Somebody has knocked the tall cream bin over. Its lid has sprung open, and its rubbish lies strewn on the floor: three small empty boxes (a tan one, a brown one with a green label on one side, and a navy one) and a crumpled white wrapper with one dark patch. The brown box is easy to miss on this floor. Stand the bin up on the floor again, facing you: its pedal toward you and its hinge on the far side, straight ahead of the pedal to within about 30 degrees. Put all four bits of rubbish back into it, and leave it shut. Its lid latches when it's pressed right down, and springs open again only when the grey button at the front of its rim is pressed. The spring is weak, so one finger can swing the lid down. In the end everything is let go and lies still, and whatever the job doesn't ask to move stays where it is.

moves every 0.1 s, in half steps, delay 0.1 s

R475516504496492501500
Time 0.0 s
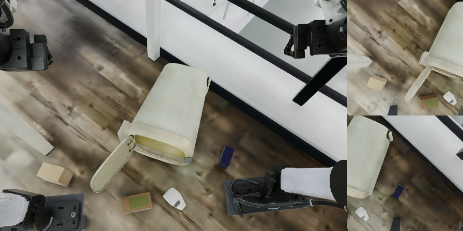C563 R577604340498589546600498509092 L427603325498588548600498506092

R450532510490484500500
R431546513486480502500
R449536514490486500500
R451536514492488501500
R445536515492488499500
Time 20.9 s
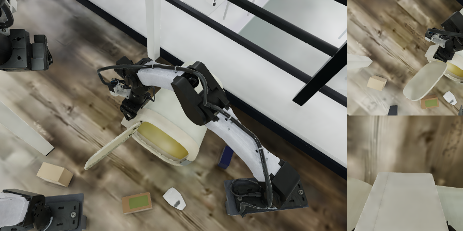C563 R466712355473596490545521587069 L427603325498588547600498506092

R471370540504506535490
R485362552501510539490
R486338560498514548490
R479352551500510545490
R475344549498512548490
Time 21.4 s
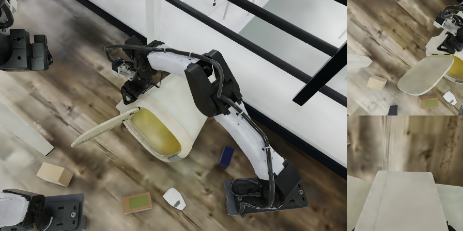C563 R467697364458590491551531580069 L427603325498588547600498506092

R476342543497510552490
R476332543494512558490
R471350528496506550490
R475344526493506552490
R481342527491508555490
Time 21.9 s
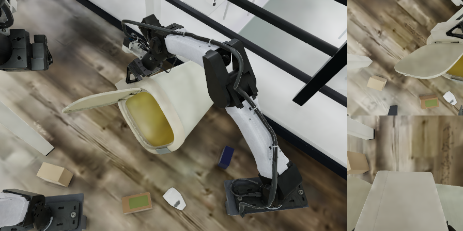C563 R470682375440580495554545571069 L427603325498588547600498506092

R485336528488512561490
R480352513489504553490
R483350507485504554490
R485352506480504557490
R489350506475506561490
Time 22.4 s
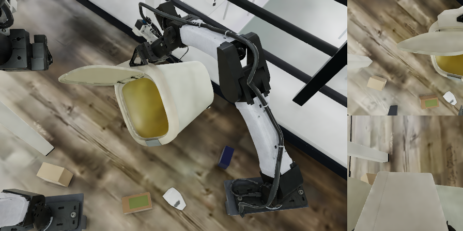C563 R474671383426567501554558561069 L427603325498588547600498506092

R494352501469506564490
R499358494465504565490
R504374487459500562490
R509388481453498559490
R513410474450494554490
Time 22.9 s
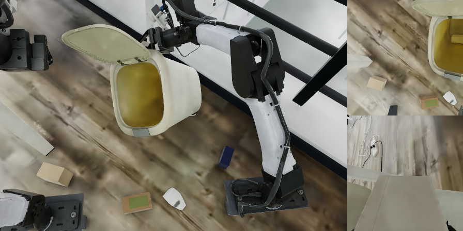C563 R478660391409542506540579547070 L427603325498588547600498506092

R519426473449494548490
R525446472448492542490
R528458476449492536490
R531474483452494530490
R538492492453496524490
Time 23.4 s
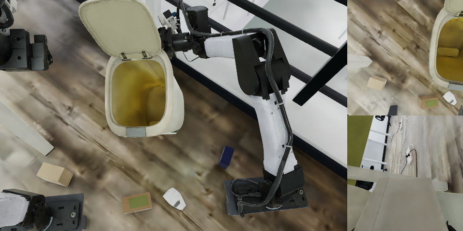C563 R482658389402520500519593531070 L427603325498588547600498506092

R537512496454498519490
R535524498455498515490
R527522496458498511490
R519512497462500508490
R516502501466500506490
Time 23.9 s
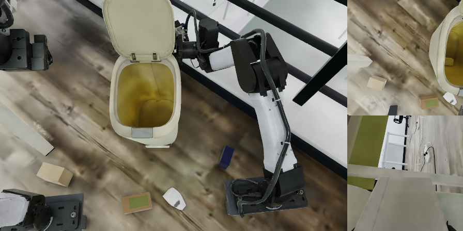C563 R488664387400507497507598517070 L427603325498588547600498506092

R513496506473502505490
R514498513475504504490
R514502515475506502490
R513504516477508502490
R513504516477508502490
